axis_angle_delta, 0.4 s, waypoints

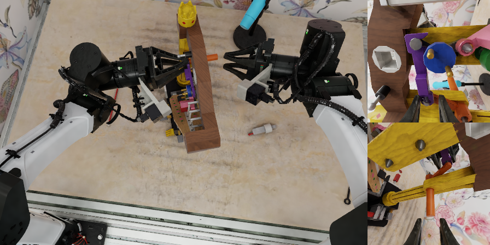R 448 -61 246, 14 97 -22, 45 13 89, 23. L 412 39 277, 28 -96 4, 6 -3 -100, 24. Camera 159 1 764, 25 4 -97, 13 -99 -1

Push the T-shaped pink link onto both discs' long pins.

right position: 0.0 0.0 0.0; rotation: -0.35 -0.82 -0.45 0.1; gripper: 2.3
left position: 0.1 0.6 0.5; rotation: -0.36 0.92 0.18 2.8; gripper: 2.3
